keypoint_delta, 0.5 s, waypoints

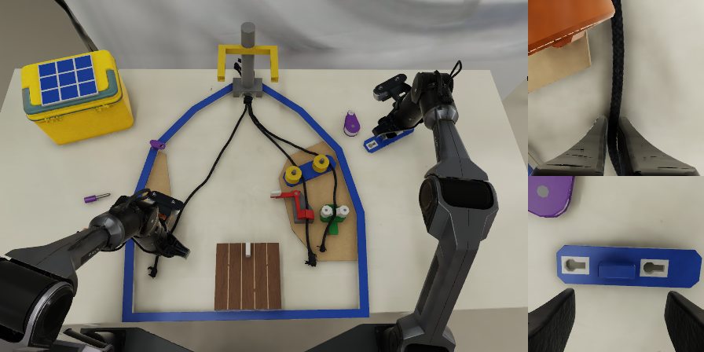R 371 768 503, 7 98 19, 89 -15 43, 61. L -200 843 210, -1 100 -1, 92 0 -40, 6. Camera 857, 4 90 42, 100 -5 0

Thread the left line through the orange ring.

R500500500496501498504499502 L527449518473498479489497482
